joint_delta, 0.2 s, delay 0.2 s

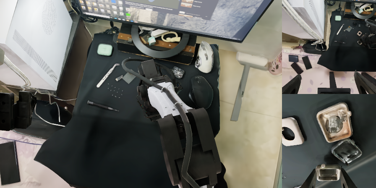R joints 23 139 88 -39 -2 69, 388 -33 34, -1 4 -100, -73 -69 -2, 37. L joints 13 78 98 -84 6 10, 277 250 437, 46 1 -89, 4 -100 0, 92. Camera 173 -28 949, 28 4 -96, 13 -99 0

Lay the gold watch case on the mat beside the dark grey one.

R518474522472526739494
